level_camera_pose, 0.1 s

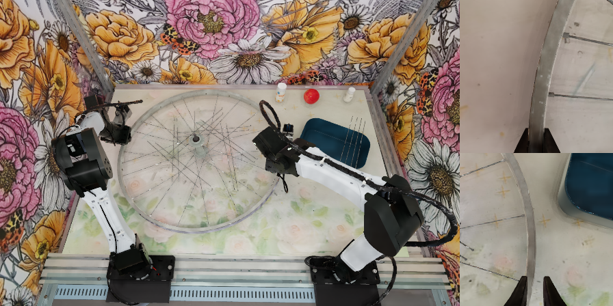R 170 800 435, 19 85 49, 97 -9 -21, 17. L -400 900 592, 15 93 34, 97 -7 -23, 12. Camera 928, 0 86 51, 100 1 0
R542700359519585549597491479017 L400725398515593534597493477012

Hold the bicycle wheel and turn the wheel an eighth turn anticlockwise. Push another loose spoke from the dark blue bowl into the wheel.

R552698360518584551597494475017 L398723396512592537598494483008
